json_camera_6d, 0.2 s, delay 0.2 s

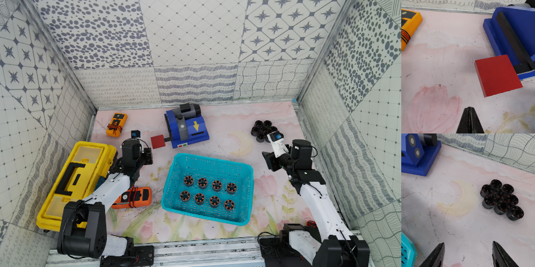R 286 74 935, -28 -28 92, 90 -40 15, 55. L -248 76 1010, 3 -29 96, 99 -9 -5, 2. Camera 995, -1 -56 -83
{"right": {"position": [0.286, 0.074, 0.935], "rotation": [-0.327, -0.871, -0.367, 0.903, -0.403, 0.150], "gripper": 0.055}, "left": {"position": [-0.248, 0.076, 1.010], "rotation": [-0.097, -0.953, -0.288, 0.995, -0.085, -0.053], "gripper": 0.002}}

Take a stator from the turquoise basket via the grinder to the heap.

{"right": {"position": [0.226, 0.120, 0.915], "rotation": [-0.534, -0.801, -0.271, 0.756, -0.596, 0.270], "gripper": 0.054}, "left": {"position": [-0.239, 0.069, 1.017], "rotation": [-0.126, -0.987, -0.101, 0.992, -0.127, 0.005], "gripper": 0.002}}
